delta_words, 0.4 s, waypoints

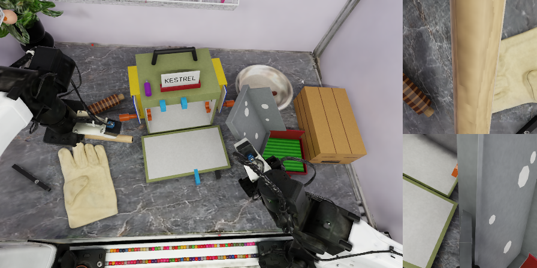R 170 557 225, -23 46 86, 81 -40 43, 6. L -249 563 270, 1 99 16, -8 16 -98, 19. Camera 734, 8 89 45, 100 -9 0

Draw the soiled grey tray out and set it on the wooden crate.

R left 10 down 32 near 26 tipnear 4 ccw 2 tipright 24 close 6 L near 1 tipaway 0 close 14
